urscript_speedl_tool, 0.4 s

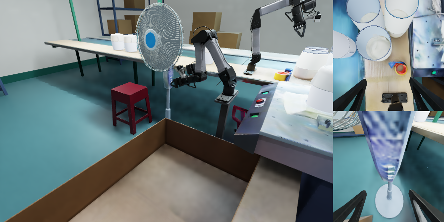R 76 447 1253, -64 39 66, 71 0 70, 92. L 968 111 1327, 38 88 -27, -57 0 -82, 92. Camera 421, 0 49 87, 100 -1 0

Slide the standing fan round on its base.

speedl(in_tool([0.025, -0.005, 0.087, 0.01, 0.25, -0.01]), a=5) # right
rq_move(0) # right
speedl(in_tool([0.000, 0.000, 0.000, 0.00, 0.00, 0.00]), a=5) # left
rq_move(0) # left
